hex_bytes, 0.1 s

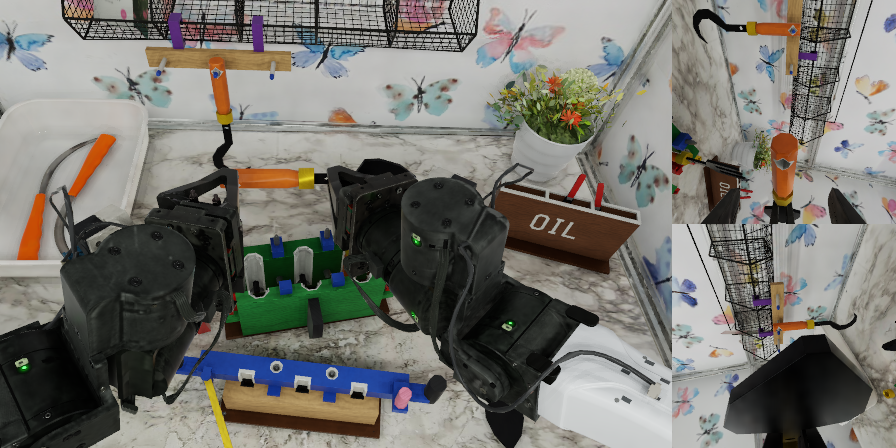R 28 397 351, -46 19 87, 1 98 -21, 12. L -81 388 305, 21 20 96, -1 -98 21, 59. Camera 698, 5 80 60, 100 -6 0

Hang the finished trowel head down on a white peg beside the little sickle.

800800800800800800FFF7F380384E7CD7FD807607
